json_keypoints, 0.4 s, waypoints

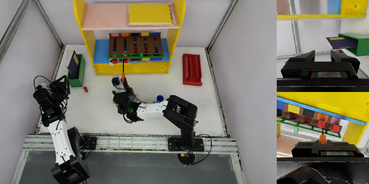R 300 54 211, 100 6 -4, -7 96 -26, 18. L 271 349 250, 98 -8 -16, -16 2 -99, 35. Camera -198 -24 969, 49 -1 -87, 1 -100 1
{"right": {"points": [180.6, 46.6, 216.0, 301.5, 35.2, 215.8, 299.0, 71.9, 205.7]}, "left": {"points": [153.2, 359.5, 270.2, 266.6, 350.0, 223.2, 275.6, 349.0, 277.7]}}

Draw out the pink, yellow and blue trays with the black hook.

{"right": {"points": [173.3, 40.3, 218.2, 293.7, 42.1, 221.0, 292.3, 51.2, 203.3]}, "left": {"points": [153.2, 359.6, 270.2, 266.6, 350.0, 222.9, 275.7, 349.0, 278.3]}}
